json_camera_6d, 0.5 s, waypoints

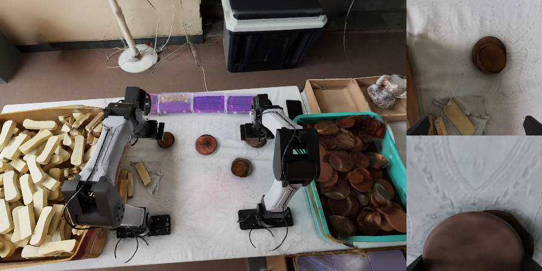R 226 6 949, 2 33 94, 100 -3 -1, 90. L -208 -3 813, 3 23 97, 100 4 -4, 94. Camera 872, -2 -47 -88
{"right": {"position": [0.226, 0.006, 0.949], "rotation": [-0.029, -0.944, 0.329, 0.999, -0.034, -0.008], "gripper": 0.090}, "left": {"position": [-0.208, -0.003, 0.813], "rotation": [0.050, -0.971, 0.233, 0.998, 0.042, -0.040], "gripper": 0.094}}

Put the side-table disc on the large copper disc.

{"right": {"position": [0.186, -0.007, 0.917], "rotation": [-0.126, -0.938, 0.322, 0.992, -0.119, 0.043], "gripper": 0.084}, "left": {"position": [-0.208, -0.003, 0.813], "rotation": [0.050, -0.971, 0.234, 0.998, 0.041, -0.040], "gripper": 0.095}}
